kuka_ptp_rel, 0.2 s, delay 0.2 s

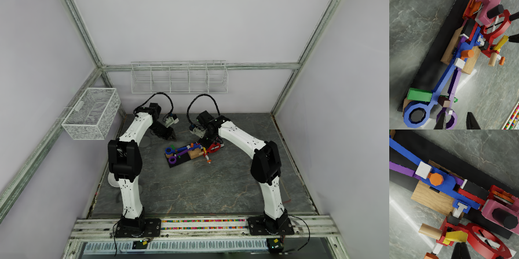R joints 37 123 112 -62 1 -17, 394 -15 131, 25 16 -95, 79 -60 10, 0. L joints -7 117 106 -71 33 24, 404 159 160, 3 -56 -83, -55 -70 45, 22. Camera -114 58 871, 64 -2 -77, -2 -100 1

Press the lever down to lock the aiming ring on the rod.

R: PTP_REL {A1 -0.02, A2 0.01, A3 -0.06, A4 0.13, A5 0.01, A6 -0.03}
L: GRIP(20.7)
